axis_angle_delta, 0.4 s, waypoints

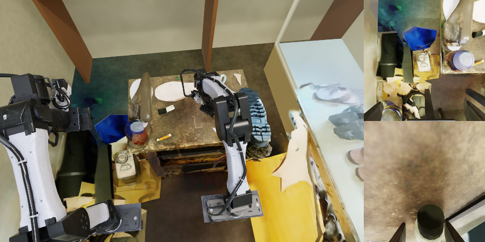R 419 -233 19, 0 -33 -94, 71 -66 23, 43. L 270 269 309, 45 -1 -89, 0 -100 1, 92. Camera -83 -43 896, 47 -3 -88, -10 -99 -2

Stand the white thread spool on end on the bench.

right gripper: 2.9
left position: 0.0 0.0 0.0
